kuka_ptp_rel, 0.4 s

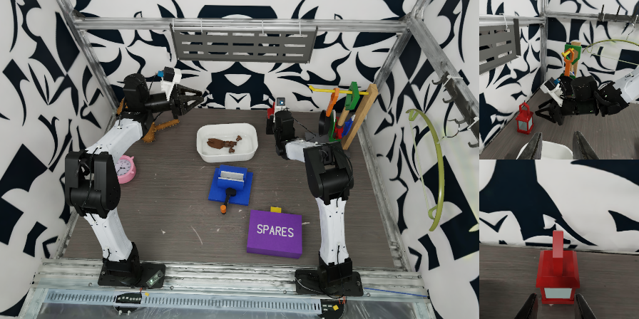R joints 17 128 82 26 12 5, 602 -158 116, 93 7 -35, 7 -100 0, 30. L joints -4 108 85 19 70 1, 467 114 338, 28 -96 -2, -96 -28 2, 28. Camera -169 -36 925, 56 2 -82, 4 -100 0

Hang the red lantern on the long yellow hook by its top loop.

R: PTP_REL {A1 -0.70, A2 8.01, A3 10.65, A4 -2.36, A5 -0.64, A6 -0.24}
R: GRIP(31.0)
L: GRIP(28.0)
